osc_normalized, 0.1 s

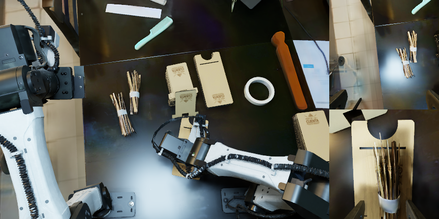R 156 -51 37, 34 -6 -94, -22 -97 -2, 53. L 271 272 318, 47 -1 -88, -2 -100 0, 94. Camera -17 43 918, 33 -1 -94, -4 -100 0

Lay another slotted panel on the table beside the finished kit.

[0.014, -0.011, 0.100, -0.008, 0.006, 0.003, -0.15, 0.000, 0.000, 0.000, 0.000, 0.000, 0.000, -1.00]
